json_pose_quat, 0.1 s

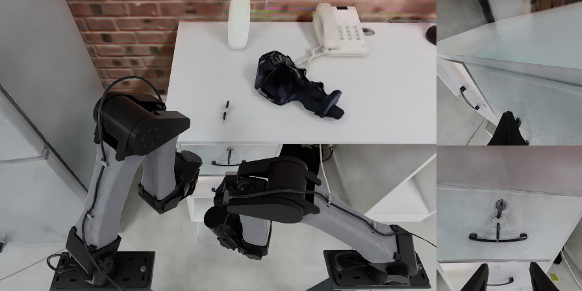R 258 1 308, 99 -8 -13, -7 -99 10, 49. L 319 129 295, 77 -16 -62, 58 -22 78, 0. Camera -126 58 1002, 60 -1 -80, -1 -100 1
{"right": {"position": [0.258, 0.001, 0.308], "rotation": [0.063, 0.750, 0.008, 0.658], "gripper": 0.049}, "left": {"position": [0.319, 0.129, 0.295], "rotation": [0.325, 0.724, 0.533, 0.293], "gripper": 0.000}}

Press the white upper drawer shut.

{"right": {"position": [0.266, 0.010, 0.325], "rotation": [0.002, 0.757, 0.006, 0.654]}, "left": {"position": [0.318, 0.129, 0.294], "rotation": [0.324, 0.724, 0.533, 0.293]}}
